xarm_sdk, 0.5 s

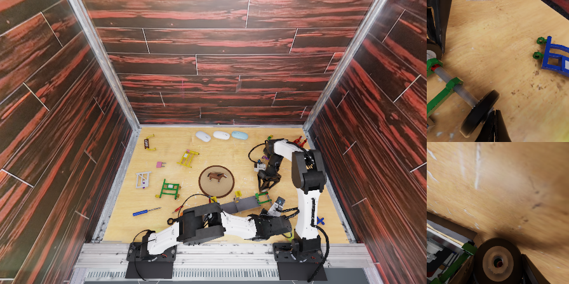R 283 -214 37, -52 24 -82, 24 -88 -40, 53. L 152 -242 38, 57 -54 -62, -61 -78 13, 0. Camera -114 51 911, 62 0 -78, 0 -100 0
right.set_servo_cartesian([283.2, -213.7, 36.6, -153.8, 23.6, 26.2])
right.set_gripper_position(476)
left.set_servo_cartesian([151.5, -242.0, 38.1, 168.5, -50.8, -29.0])
left.set_gripper_position(0)

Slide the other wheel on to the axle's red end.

right.set_servo_cartesian([274.5, -217.0, 34.4, -153.5, 26.5, 26.5])
right.set_gripper_position(359)
left.set_servo_cartesian([168.3, -232.4, 30.3, 168.9, -49.6, -30.0])
